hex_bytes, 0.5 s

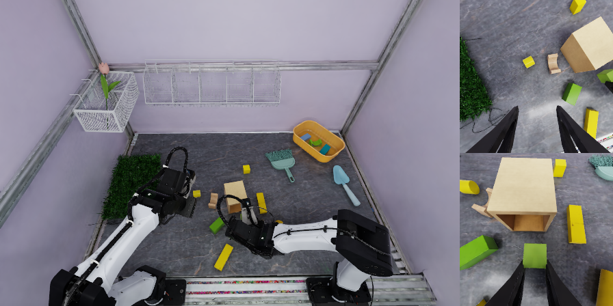R 61 833 350, -13 71 69, 98 -1 20, 29. L -154 740 382, 16 88 45, 94 1 -34, 55. Camera 878, 0 77 64, 100 0 0

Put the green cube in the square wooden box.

8857D68F587182B80FCD880080080080080080066E
